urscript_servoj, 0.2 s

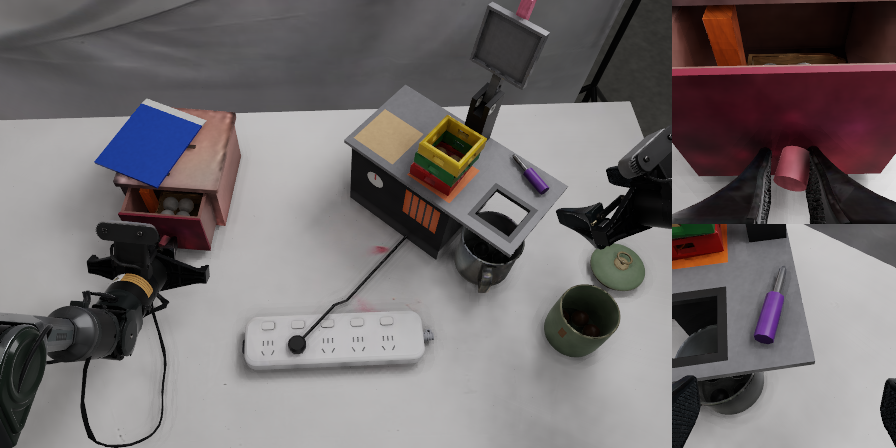R joints -41 104 -74 54 55 -91, 436 -331 185, 56 49 -67, 63 -78 -4, 98. L joints -4 118 -42 1 -37 0, 449 253 48, 83 -9 -55, -11 -99 0, 19. Camera 8 6 847, 51 -1 -86, -2 -100 0
servoj([-0.7078, 1.8232, -1.2830, 0.9454, 0.9565, -1.5816]) # right
rq_move(4) # right
servoj([-0.0768, 2.0522, -0.7263, 0.0128, -0.6372, 0.0041]) # left
rq_move(206) # left

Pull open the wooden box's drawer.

servoj([-0.7723, 1.8870, -1.3140, 0.8847, 0.9481, -1.5789]) # right
rq_move(0) # right
servoj([-0.0769, 2.0117, -0.6230, 0.0130, -0.7001, 0.0049]) # left
rq_move(255) # left
